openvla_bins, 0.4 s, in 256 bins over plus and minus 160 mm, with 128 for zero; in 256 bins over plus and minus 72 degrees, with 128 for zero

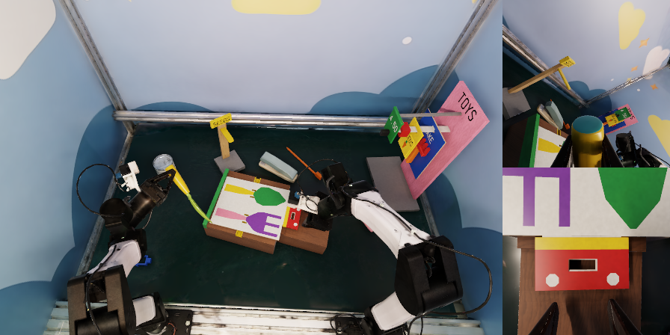R 175 158 936, -43 40 81, 25 -81 53, 44. L -230 21 856, 60 -71 37, 29 -24 -93, 26. Camera 963, -1 -56 -83

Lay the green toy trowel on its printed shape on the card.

116 136 129 126 130 130 113 128 128 128 128 128 128 38
